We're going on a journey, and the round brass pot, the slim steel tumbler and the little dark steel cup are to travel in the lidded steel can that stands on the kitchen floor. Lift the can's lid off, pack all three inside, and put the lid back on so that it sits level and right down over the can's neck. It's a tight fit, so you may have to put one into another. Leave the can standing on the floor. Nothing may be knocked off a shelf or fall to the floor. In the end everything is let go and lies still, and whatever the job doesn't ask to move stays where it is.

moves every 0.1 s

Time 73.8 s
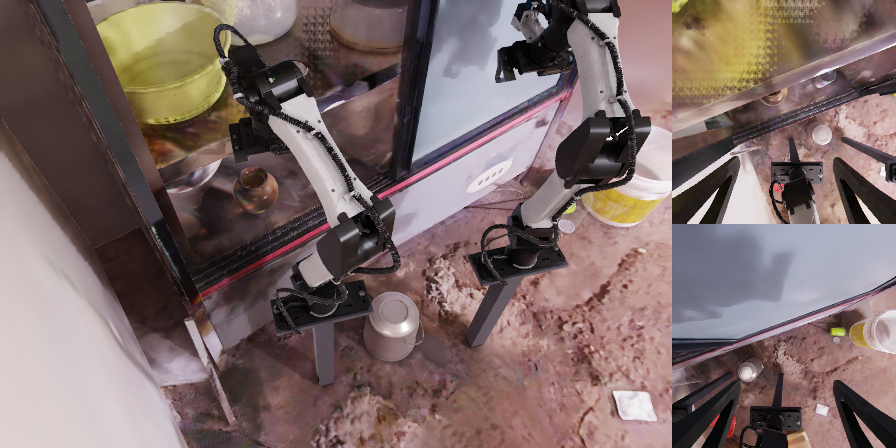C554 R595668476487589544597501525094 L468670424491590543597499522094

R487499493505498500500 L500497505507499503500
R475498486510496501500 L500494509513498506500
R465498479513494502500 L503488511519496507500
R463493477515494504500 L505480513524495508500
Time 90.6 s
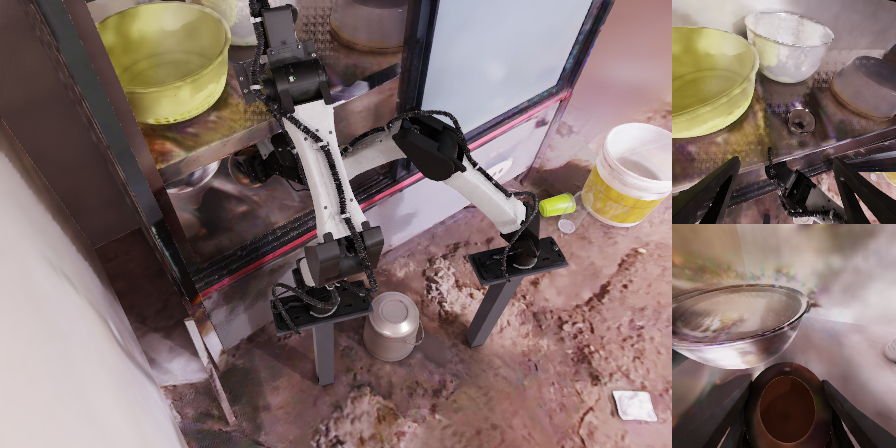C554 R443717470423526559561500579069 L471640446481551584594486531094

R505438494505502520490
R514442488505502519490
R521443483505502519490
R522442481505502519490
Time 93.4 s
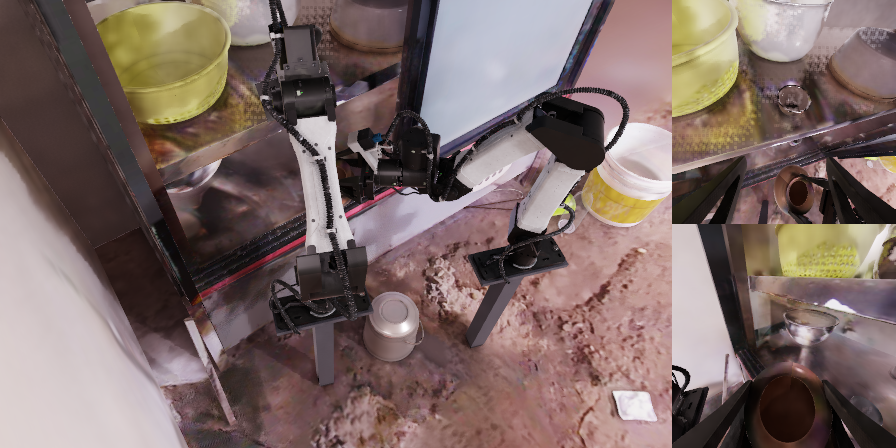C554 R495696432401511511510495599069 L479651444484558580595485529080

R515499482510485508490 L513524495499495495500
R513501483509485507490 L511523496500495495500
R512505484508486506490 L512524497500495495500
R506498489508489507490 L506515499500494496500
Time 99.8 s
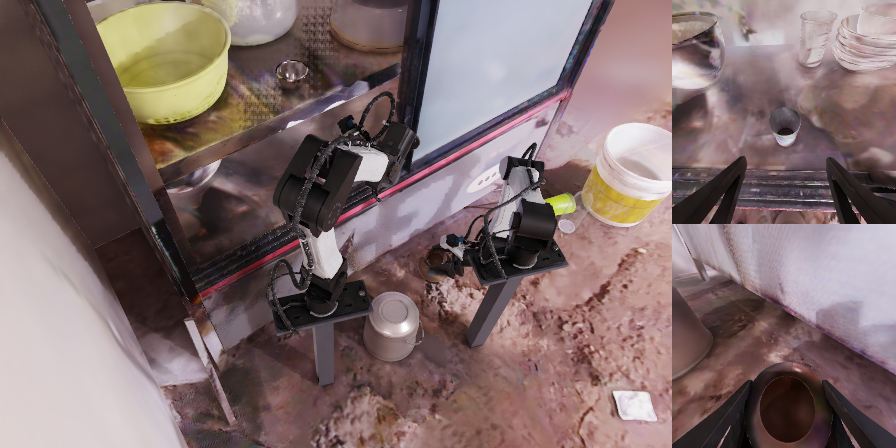C554 R573833467409536522521493598069 L500717462452554569583502556080

R495501481493500503490
R495501481493500503490
R495501481493500503490
R495501481493500503490
R495501481493500503490
R495501481493500503490
R495501481493500503490
R495501482493500503490
R495500482493500503490
R495500482494500503490
R495501482494500503490
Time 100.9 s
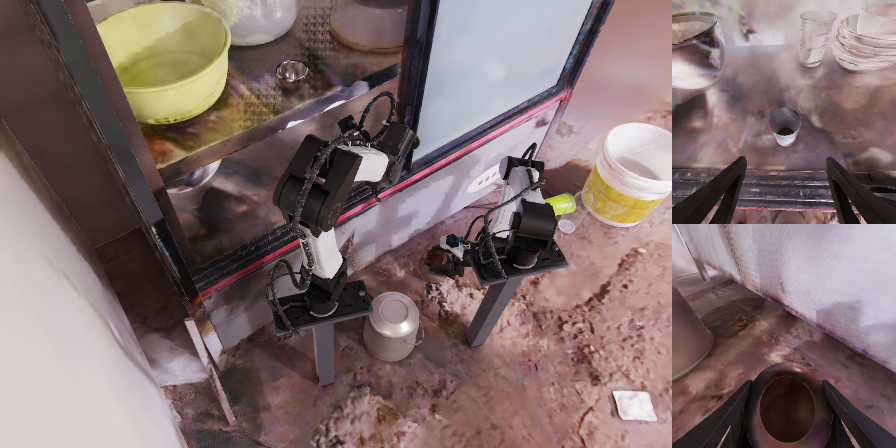C554 R573833466410537522521494598069 L500717462452554569583502556080

R495501484494500503490
R496501485494500503490
R496500485495500503490
R496500485494500503490
R496500485495500503490
R496501485495500503490
R496500485495500503490
R496500485495500503490
R496501485495500503490
R496500485495500503490
R496500485495500503490
R496500485495500503490
R496500485495500503490
R496501485495500503490
R496500486495500503490
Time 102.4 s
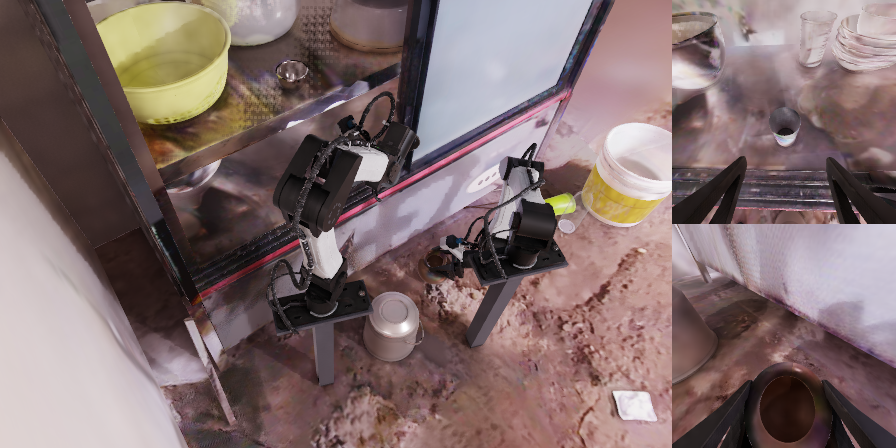C554 R573833465409536521521496598069 L500717462452554569583502556080

R497500489496500503490
R498500492497500502490
R498500494
R499500496
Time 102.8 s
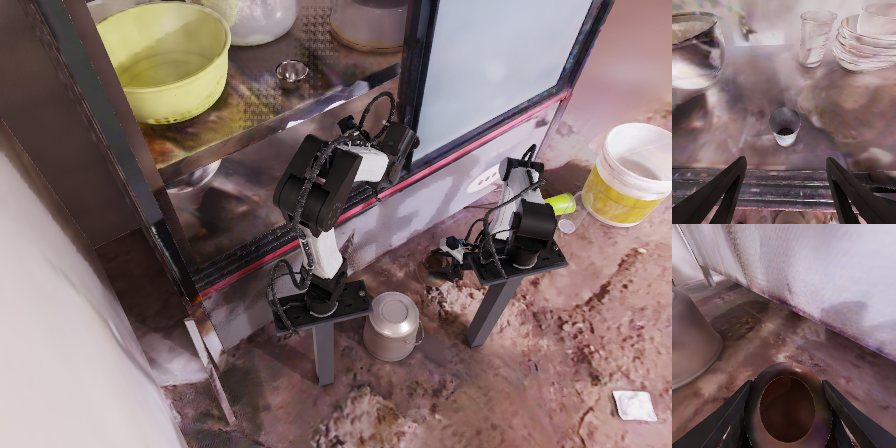C554 R572833463409536520521499598069 L500717462452554569583502556080

R499500497
R499500497
R499500496
R499500497
R499500497
R499500497
R499500497
R499500497
R499500497
R499500497500500501526 L497510505498502501500
R499500497500500501526 L493520510496503503500
R499500497500500501523 L490526517496504501500
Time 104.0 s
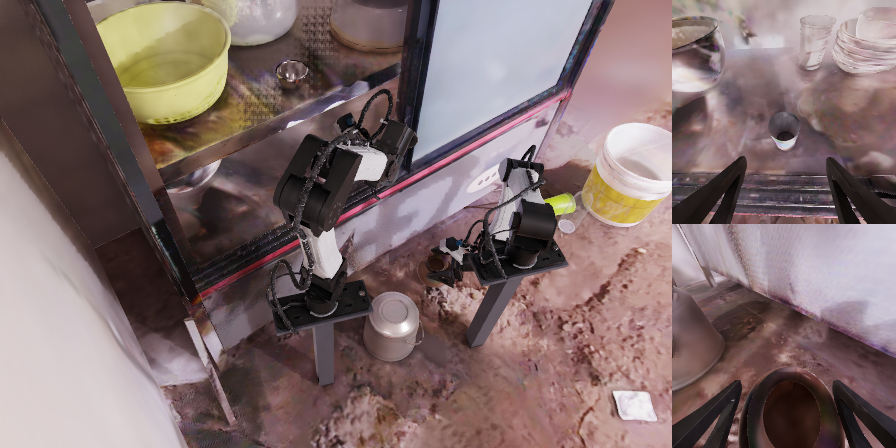C554 R572834462409536519521500598093 L499716464451553570583502556080

L488534520495504500500
R500499503 L487537520495504499500
R500498503 L488536522496504498500
R501498503 L488535518496504498500
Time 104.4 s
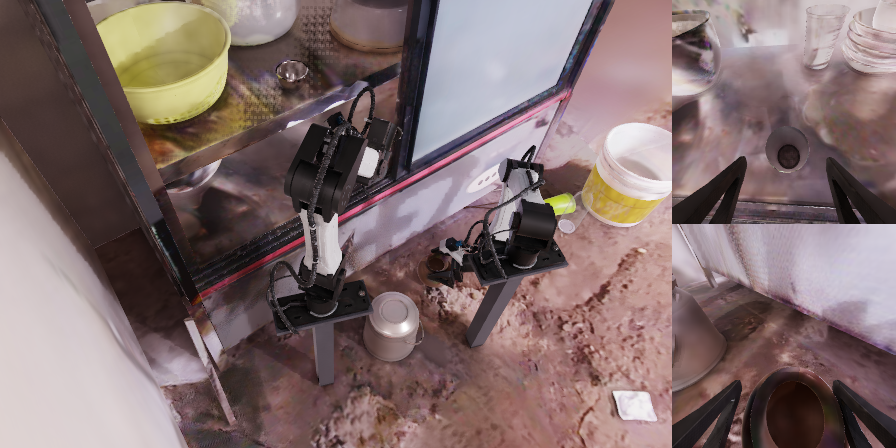C554 R572834461409536519521501598093 L493723471449553568582504558080

R501499503 L488535515496503499500
R501492504504501502500 L495528508496504499500
R501485505507501504500 L500523502496504498500
R502477510509501504500 L504510501499504497500
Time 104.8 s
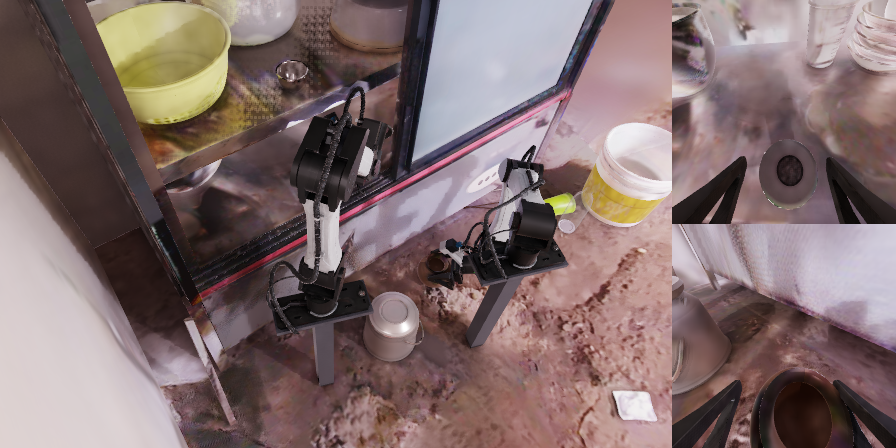C554 R571833459408535518520503598093 L490726475449554567582505557080

R504470520512501503500 L505502502502503497500
R506462526513501501500 L504502502502502497495
R507457531514501501500 L504503501501502497495
R503456529511499497495 L504504501501502497490
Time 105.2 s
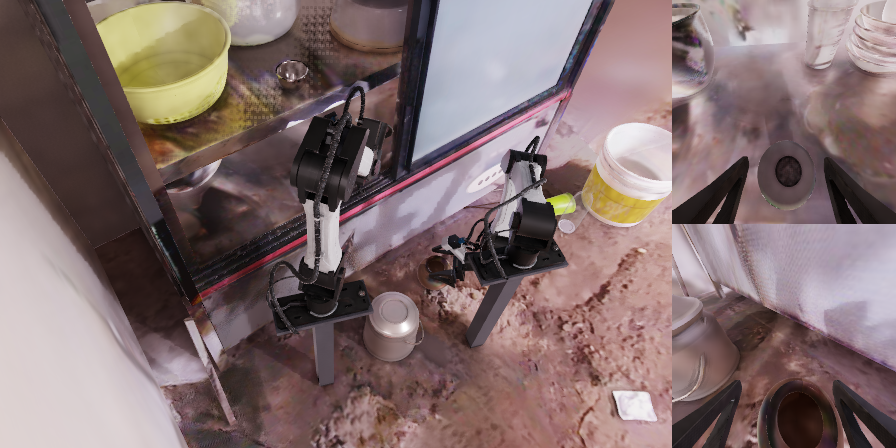C554 R571824458408534518521504598092 L491726475449553568582504557074

R499459525508496494495 L504504501501502497490
R493465519504493488490 L504504501501502497490
R489473516501491483490 L504504501501502497490
R486477513499491478490 L504504501501502497490
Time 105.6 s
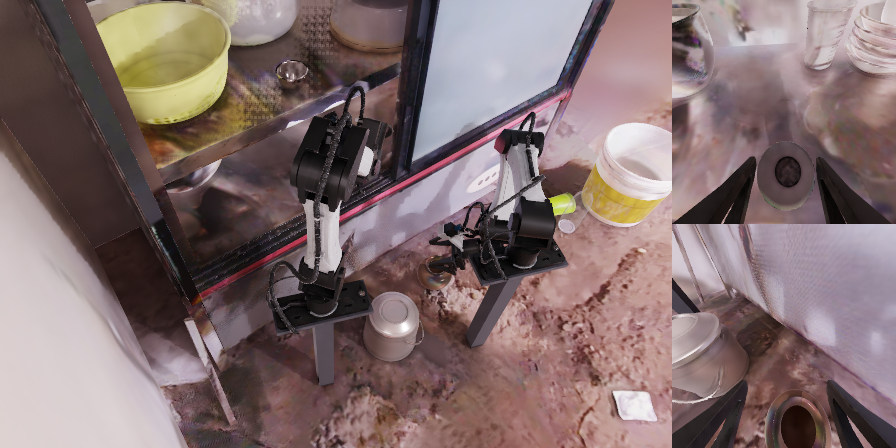C554 R567812457410542508511506599079 L491725475450553568582504557059

R486478511499493476490 L504504500500502497490
R486477511500495474490 L503505499499502498490
R487477512502497473490 L502505498499501499490
R487476514504500474490 L499503491496500500490
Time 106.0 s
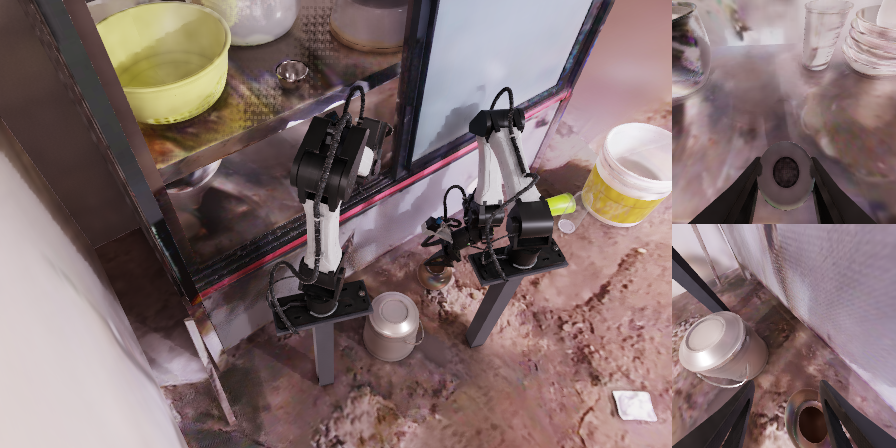C554 R561804451422562492500513599064 L491725476451553569582502557048

R487475514506502475490 L497500485494499501490
R487475514507504476490 L500493479495498502495
R487474513509505477490 L504486476498497501495
R488474510509505478490 L509485472499497502495
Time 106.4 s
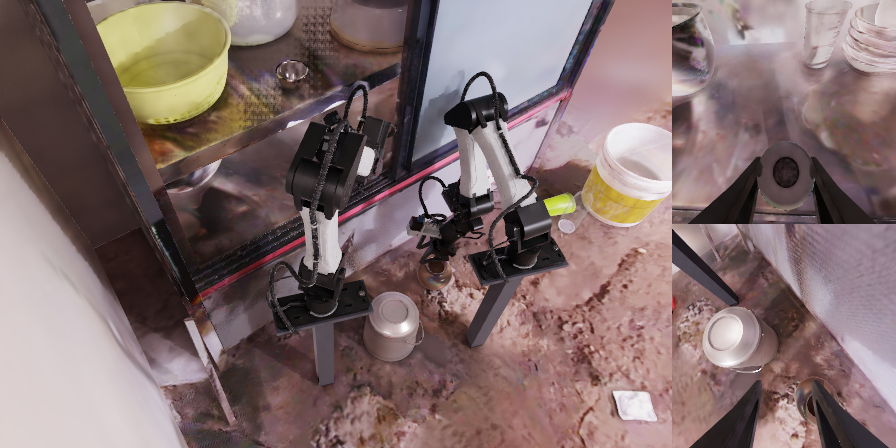C554 R557796445441579488498514599049 L493722472452555569583502556048

R490475506509506479490 L509486468499496504505
R491476503509506480490 L509488469499496504500
R493478499509506481490 L509488471499497504500
R494479498510506482490 L504492482500497502500
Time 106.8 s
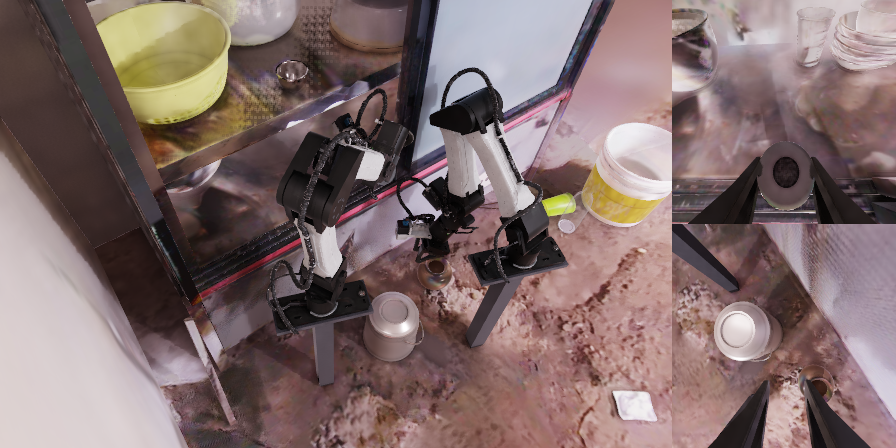C554 R553789439458590490497509600034 L500718465454555570584501554048

R494480498511506483494 L499495491500497501500
R495482497512506484500 L494497497500497501500
R496483497513506485500 L495497498500497502500
R497486496514507485500 L495496498500497502500
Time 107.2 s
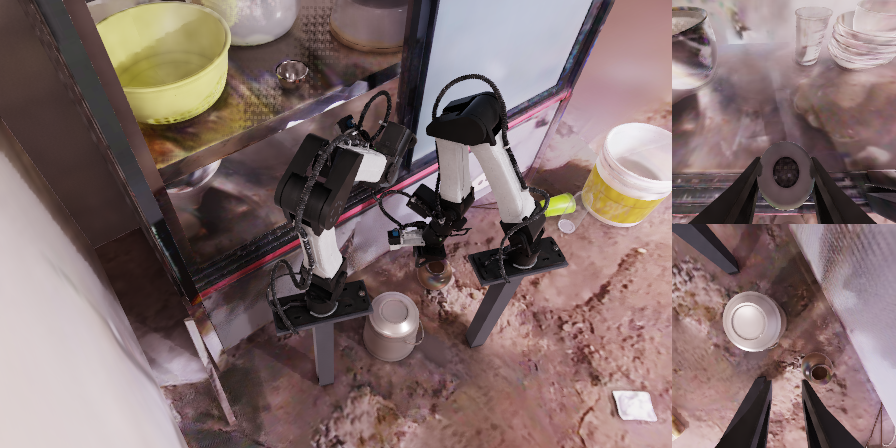C554 R552784433472596494495505600030 L501718464455555570584501554048

R497487497515507486500 L495497498500497502500
R496490498516506487500 L495496498500497502500
R495492499518506488500 L495496498500498502500
R496496500519505488500 L495496498500498502500
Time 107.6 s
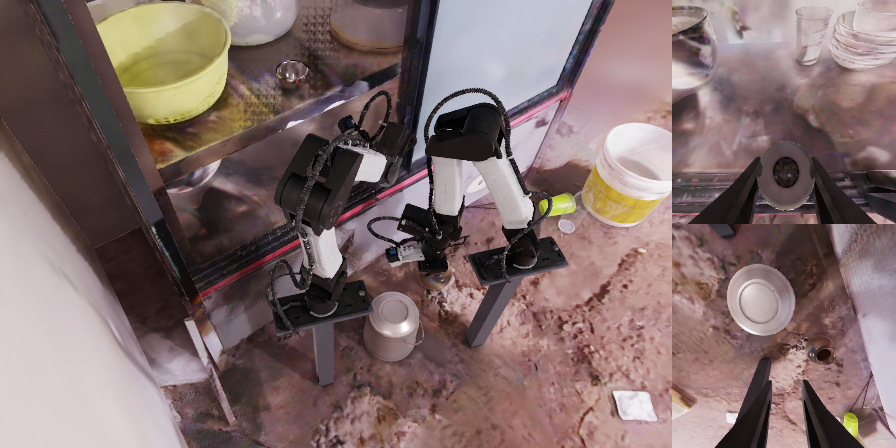C554 R556784424494600503492497600030 L501718464455555570584501554048

R495499500521505489500 L495496498500498502500
R497502500522504490500 L495496498500498502500
R501506499523503489500 L495496498500498502500
R500506499524502491500 L495496498500498502500
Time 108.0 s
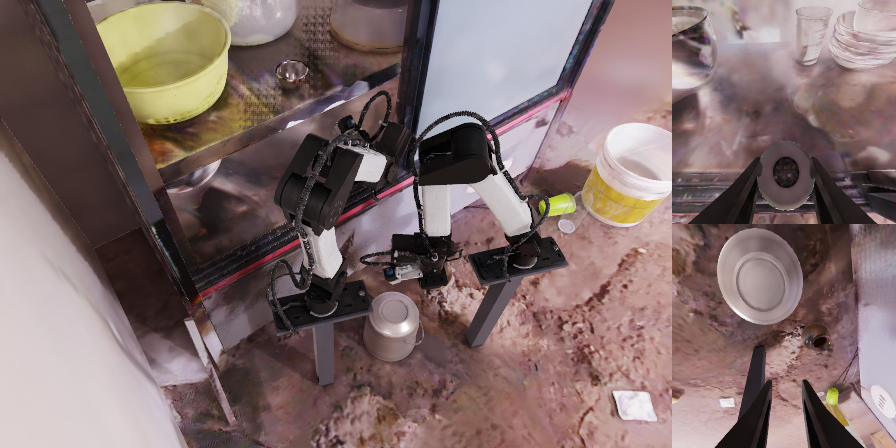C554 R559786418509598518486484598030 L501718464455555570584501554048

R495505499525501494500 L495496498500498502500
R490504498526500498500 L496497499501498502500
R488504496526499500500 L496497500
R485504492525498503500 L497497500
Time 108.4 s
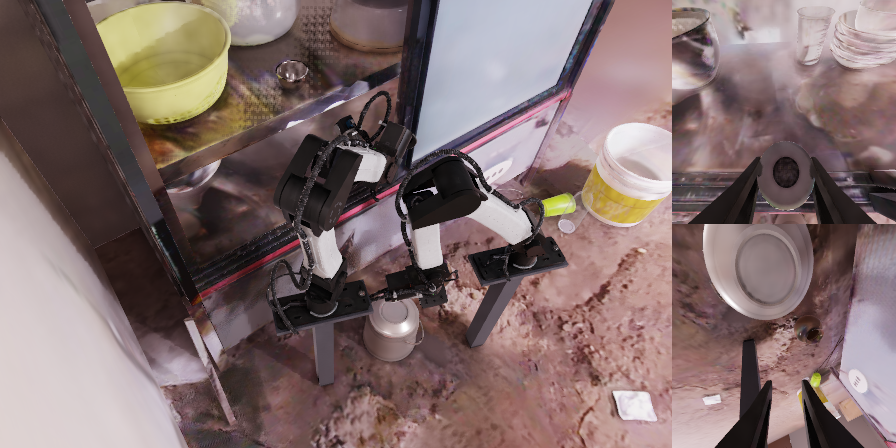C554 R559790413516592537477467592030 L500718463454555570584502554048

R483504490525497505500 L497497500
R481505486524496508500 L497497500
R481505484524495509500 L498497500
R482506481524494511500 L498497500
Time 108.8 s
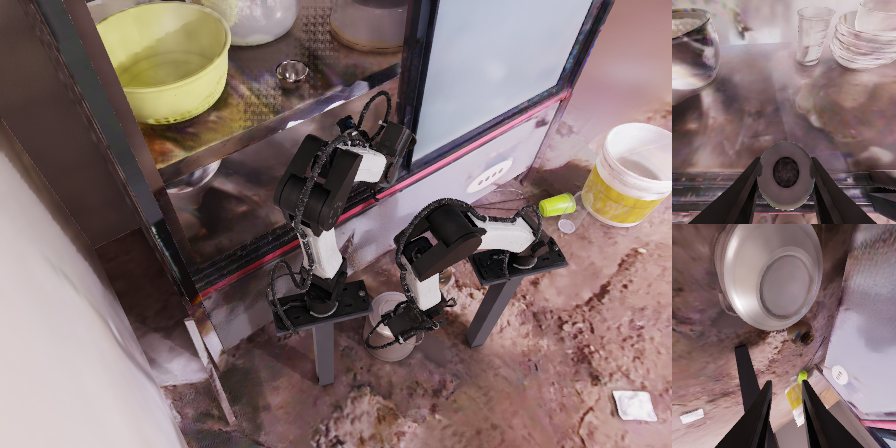C554 R556795405511583554469451582030 L500718463454555570584502554048

R483506480525494513500 L498498500
R486507481525493515500 L498498500
R489506484525492516500 L498498500
R491505488525491518500 L498498500
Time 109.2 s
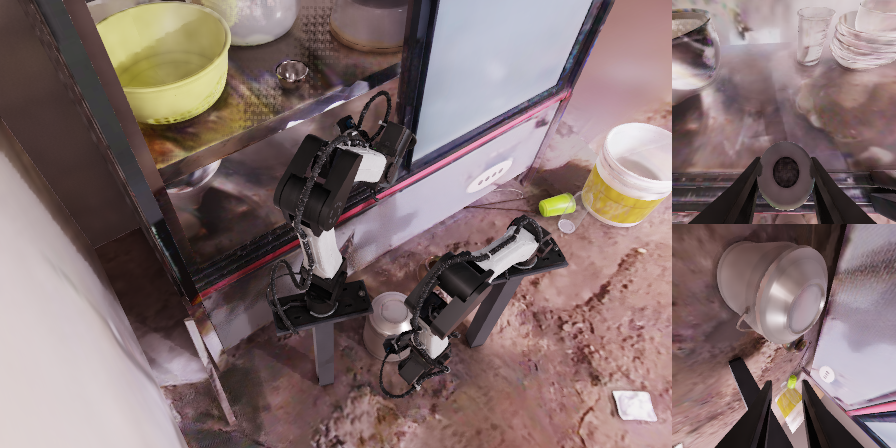C554 R555802396498572570466434567030 L500718463454555570584502555048

R491504490525490519500 L498498500
R491503491524488520500 L498498500
R491502492523487521500
R492501494522485522500
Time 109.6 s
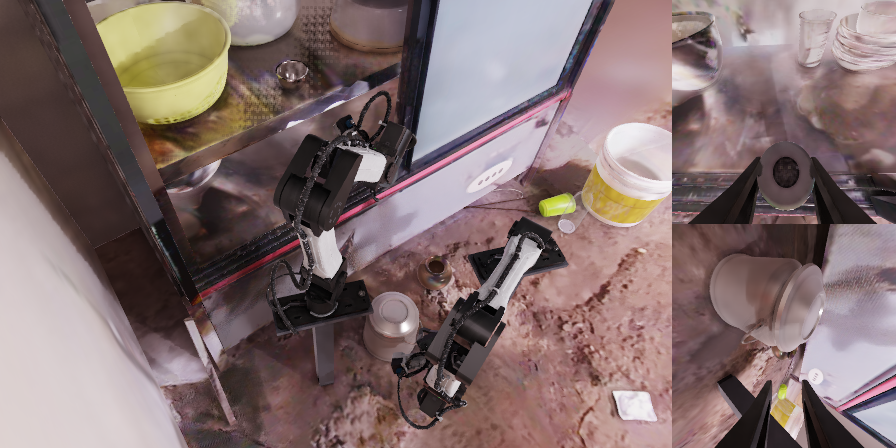C554 R556809391481555581469418548030 L500717463453554570583502555048

R492500495521483522500
R491500496519482522500
R490501495517480521500
R487502497513483518500
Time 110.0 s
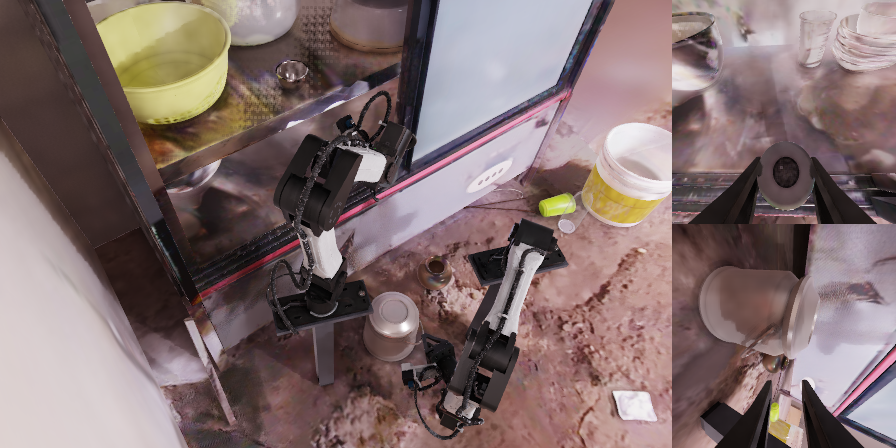C554 R558815391461537584477407530030 L500717463452554570583502555048

R486501498509487514500
R485499498506490511500
R485498496504491509500
R485499495504492508500
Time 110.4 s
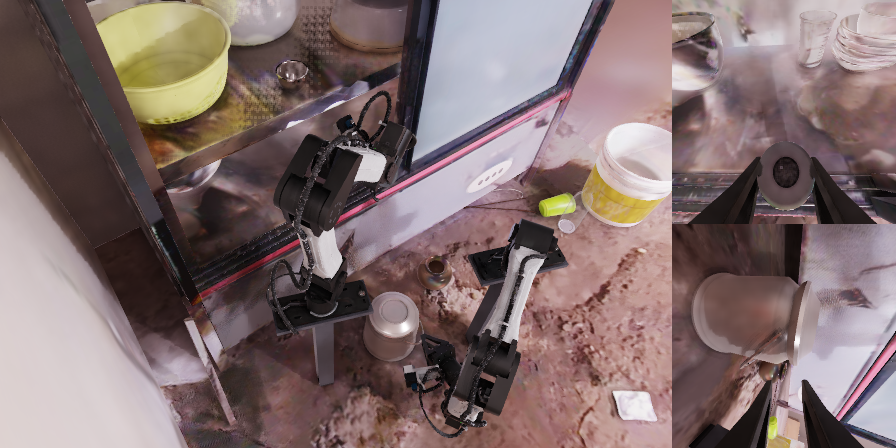C554 R557818393454529584482405523030 L500717463452554570583502555048

R487498495503492507500
R487494492503493506500
R487488489502493506500
R486486487501493505500
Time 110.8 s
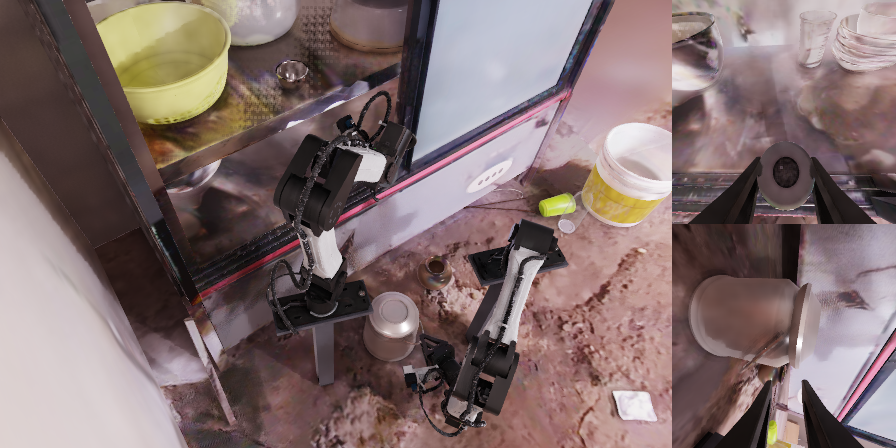C554 R557819393452527583483404522030 L500717463452554570583502555048

R487487487501494505500
R486488486500494505500
R487489486500494505500
R487489486500494505500
R487489486500495505500
R487489486500495505500
R487489486500494505500
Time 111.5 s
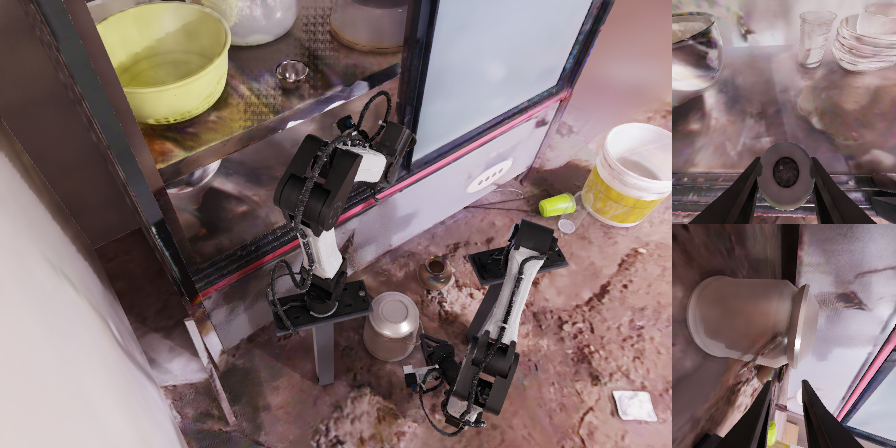C554 R556818393451527583483404521030 L500717463452554570583502555048

R487490486499494505500
R487490486499494505500
R487490486499495505500
R487490486499495505500
R487490486499495505500
R487490486499495505500
R487490486499495505500
R488490487499495505500
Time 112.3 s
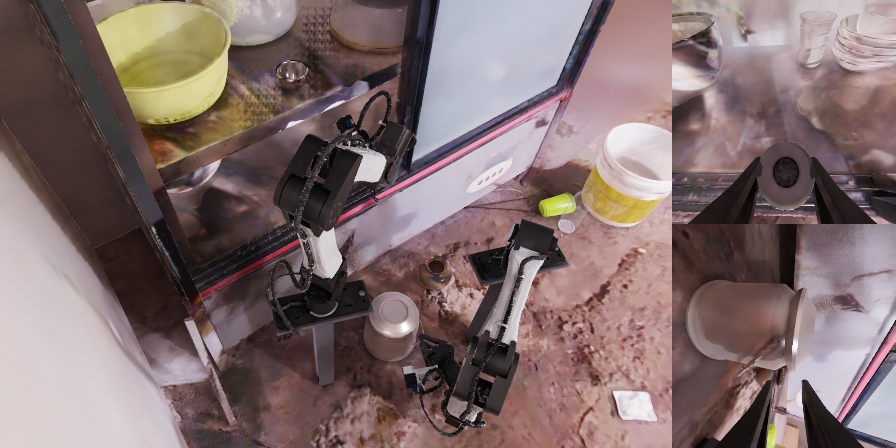C554 R555818393449525582484403520030 L500717463452554570583502556048

R490492488499496504500
R493494491499498502500
R496496494
R497497495
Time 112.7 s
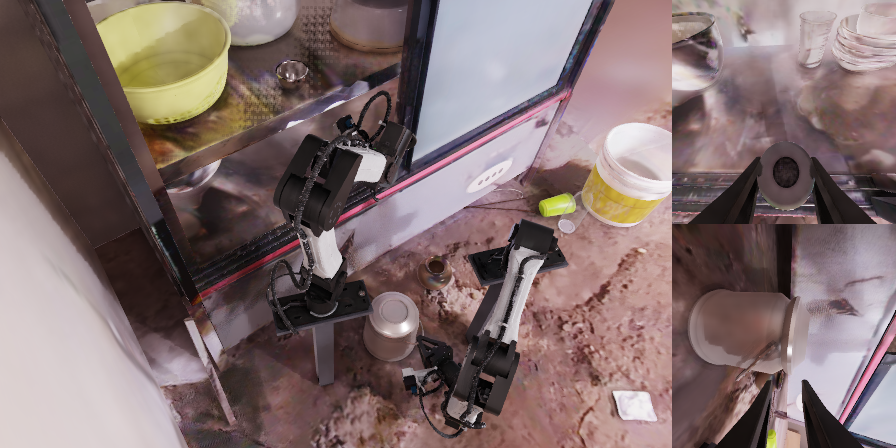C554 R554817391447525581486403520030 L500717463452554570583502556048

R497497495
R497497495
R497498495
R497498495
R497498495
R497498495
R497498495
R497498495
R498498495
R498499497
hold
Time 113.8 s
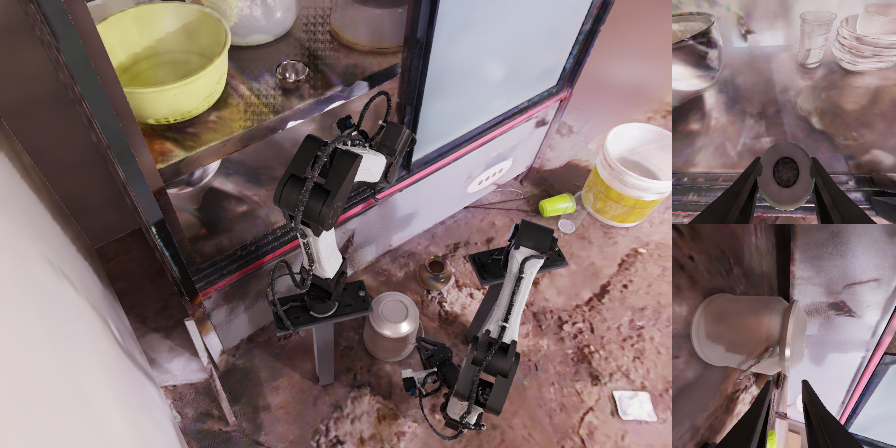C554 R553816390446525581486403521030 L500717463452554570583502556048

hold
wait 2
R500503506500496500500 L504496492500499502500
R500505511500493500500 L509493483499499503500
R499507515500492500500 L522492480501504503500
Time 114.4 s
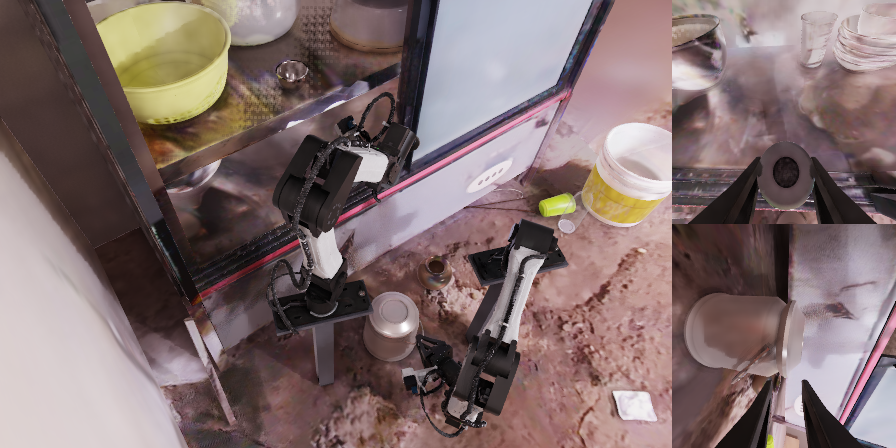C554 R553815392444523579485403518030 L501716461452553570583503556048

R497510514499492500500 L533493480503510502500
R496512508497493501500 L528497484503510502500
R493511509496495501500 L529500488503512502500
R491510513497497501500 L532505490503514502500
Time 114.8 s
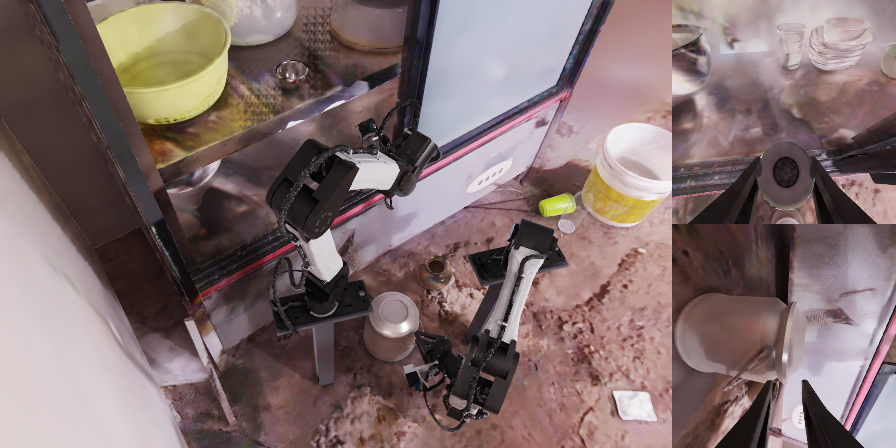C554 R552816395439523576484403516030 L513713457461550578589500545048

R491508513497498500500 L528507491503513502500
R490508510497498501500 L532510492502516502500
R488507507496498501500 L535511493502518502500
R489507504496498502500 L534511493501517502500
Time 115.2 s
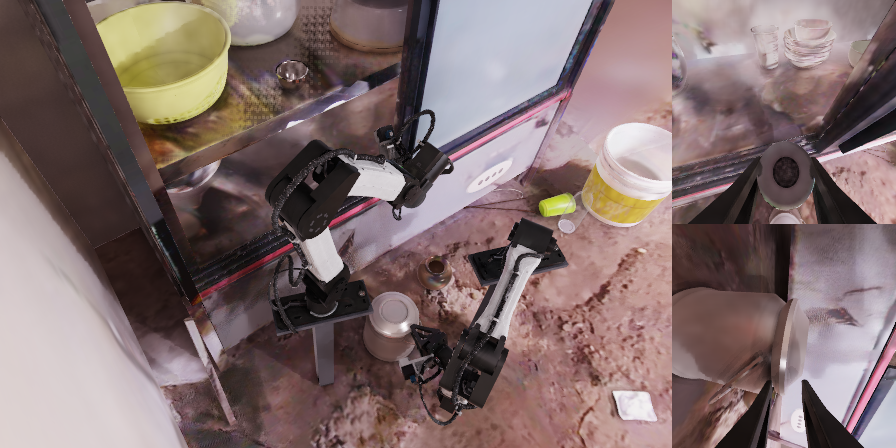C554 R550816400439523576483403516030 L523713455474547584595499531048

R492506502496499501500 L536518493499518503500
R495506499497498502500 L538526493496520503500
R497505499497498501500 L536533492494519504500
R498505500 L537541493491521505500
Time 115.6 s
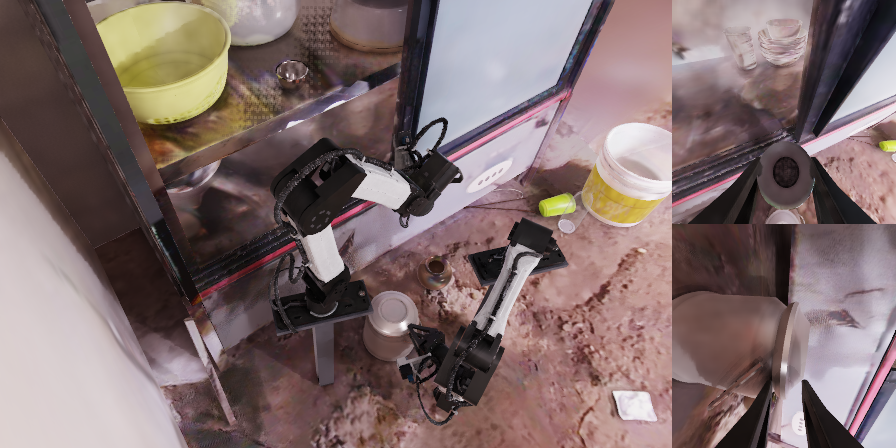C554 R549817400438524575483403517030 L533716454486546587599500516048

R498504501 L538544495490522505500
R498504501 L536543495491521505500
R498504500 L534548497489521504500
R498504500 L531551500488520503500
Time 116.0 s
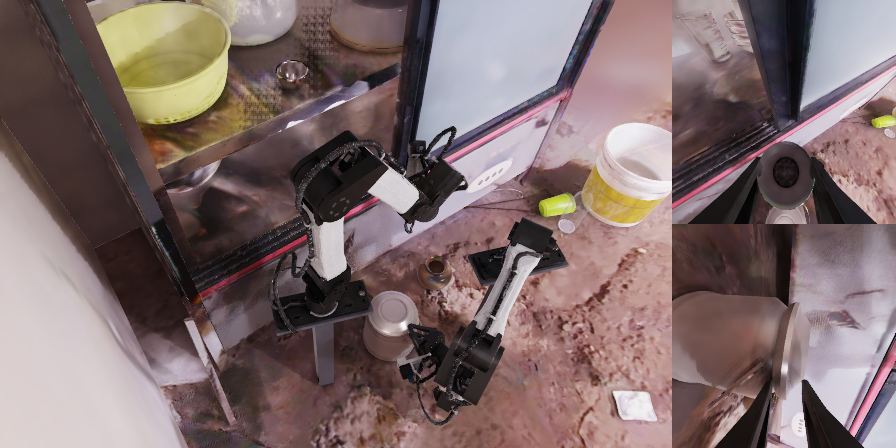C554 R549817400438524575482403517030 L542726455497553585600505501048

R499504500 L527549501489518503500
R499504500 L527549503489519502500
R498504500498500502500 L528547505490519500500
R499504500498500502500 L527541505491517499500
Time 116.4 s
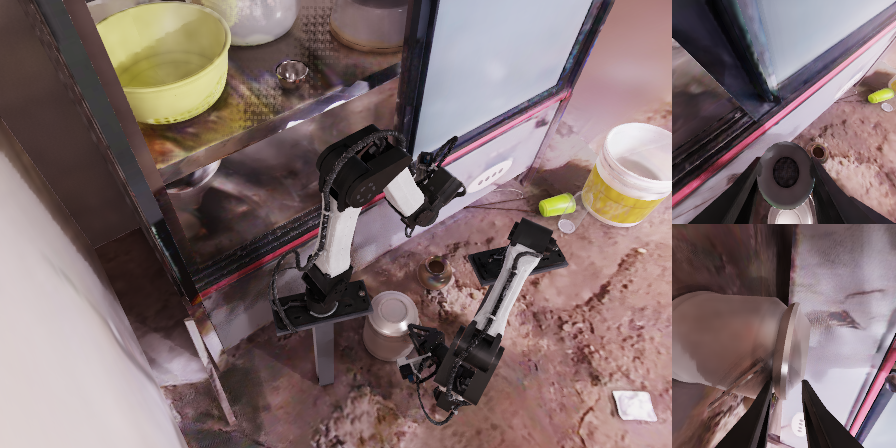C554 R549817400438524575482403517030 L547740456504562579599509487048

R499504500498500502500 L530541505492519498500
R499504500498500502500 L535539507493521497500
R499504501 L532534507495519496500
R499504501 L532536505495521496500
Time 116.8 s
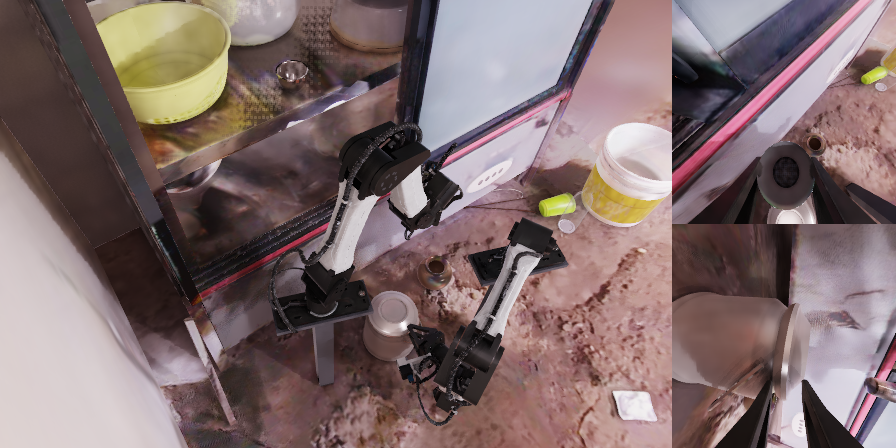C554 R549817399438524575483403517030 L552751458513567573596509474048

R499504501 L533537504496523495500
R499504501 L530531503497520495500
R499504501 L530534499498522495500
R499504501 L532535497499524494500
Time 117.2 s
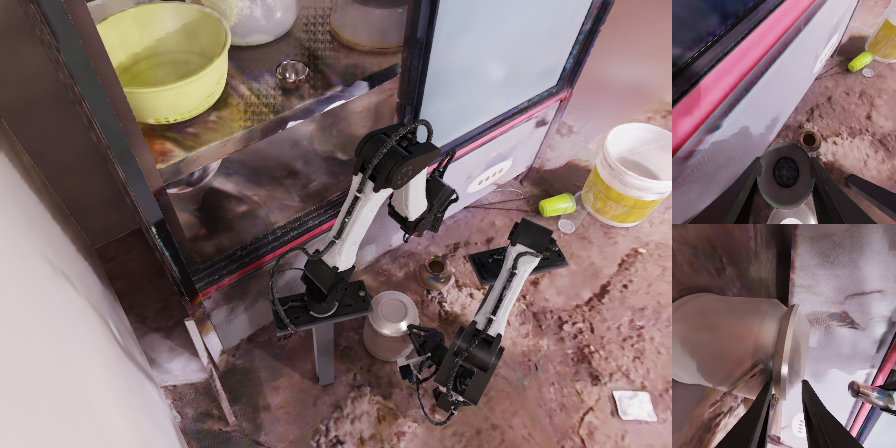C554 R548817399438524575483403517030 L558761459524570568592507460048

R500504501 L528530497499521495500
R500504501 L525534493499522495500
R500503502 L526534491499523494500
R501503502 L523530491499521494500
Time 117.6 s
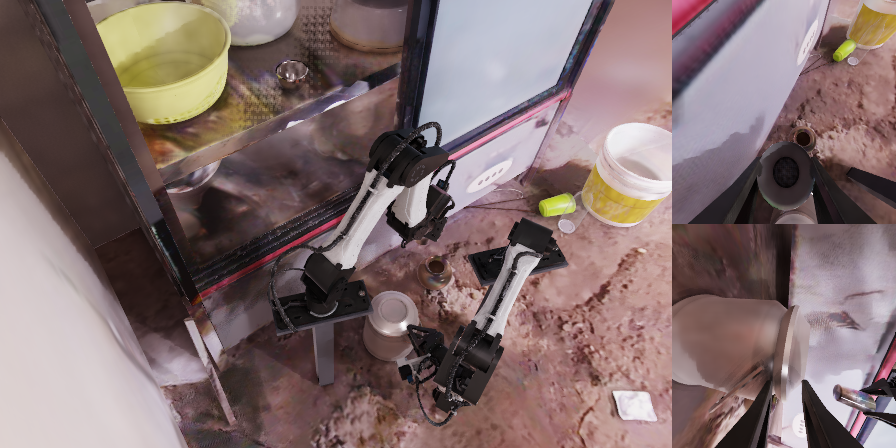C554 R548817399438524575483403517030 L562772459534571562585505447048

R501503502 L520535487498523494500
R501503502 L520536485499525493500
R501503502 L519530487500521493500
R501503502 L515532485500523492500
